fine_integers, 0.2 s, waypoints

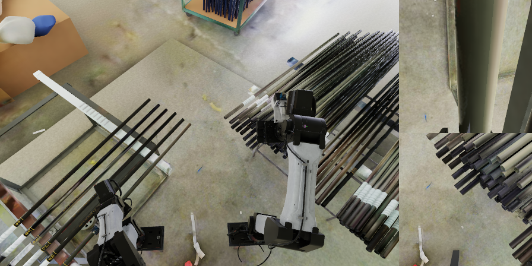R 274 -274 322, 48 -1 -87, -1 -100 1, 95. L 131 327 -11, 23 25 -94, 59 73 33, 28. Camera -100 -19 978, 50 -1 -86, -4 -100 -1
27395,-27392,32166,30341,-99,7835,9460,13071,32740,-1103,9993,27984,4721,2823

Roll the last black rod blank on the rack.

27384,-27381,32165,30345,-96,7834,9460,13374,33204,-533,10055,28075,4649,932
